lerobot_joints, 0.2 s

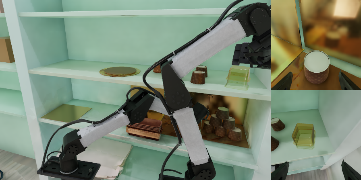R joints -82 68 105 -88 -53 -44, 161 -397 425, 85 -26 -47, -29 -96 0, 90. L joints -55 161 132 -20 -70 -45, 477 -170 51, 90 35 -25, 36 -93 -1, 77. Camera -522 -154 553, 92 21 -34, 23 -97 0
{"right_j1.pos": -81.6, "right_j2.pos": 67.7, "right_j3.pos": 104.8, "right_j4.pos": -88.4, "right_j5.pos": -52.6, "right_j6.pos": -44.5, "right_grip.pos": 99, "left_j1.pos": -54.7, "left_j2.pos": 160.6, "left_j3.pos": 132.3, "left_j4.pos": -19.7, "left_j5.pos": -69.5, "left_j6.pos": -45.2, "left_grip.pos": 84}

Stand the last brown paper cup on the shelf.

{"right_j1.pos": -81.6, "right_j2.pos": 67.7, "right_j3.pos": 104.8, "right_j4.pos": -88.4, "right_j5.pos": -52.6, "right_j6.pos": -44.5, "right_grip.pos": 99, "left_j1.pos": -51.4, "left_j2.pos": 165.9, "left_j3.pos": 139.8, "left_j4.pos": -20.5, "left_j5.pos": -66.3, "left_j6.pos": -42.8, "left_grip.pos": 85}
